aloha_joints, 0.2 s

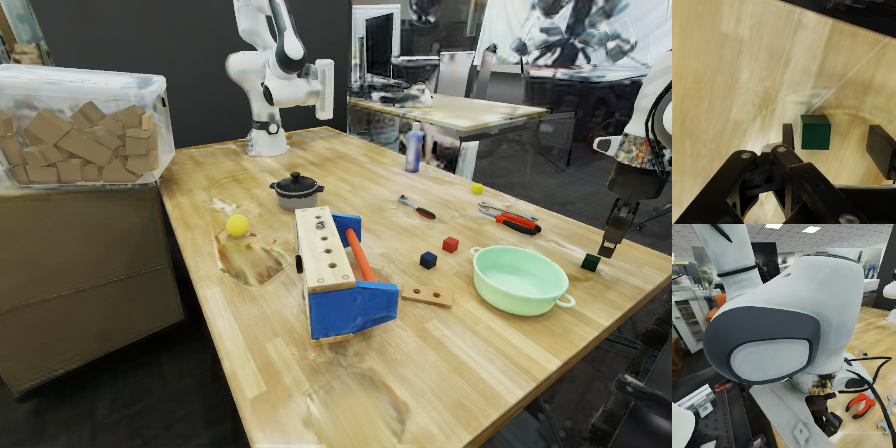R joints -47 10 17 -161 -12 169 -29, 321 -157 63, -1 1 -100, -17 99 1, 57. Camera 217 594 426, 69 -53 -49, -61 -79 -1
[-0.813, 0.170, 0.304, -2.818, -0.203, 2.958, -0.504, 0.65]

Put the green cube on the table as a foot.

[-0.790, 0.199, 0.281, -2.784, -0.237, 2.967, -0.466, 0.64]
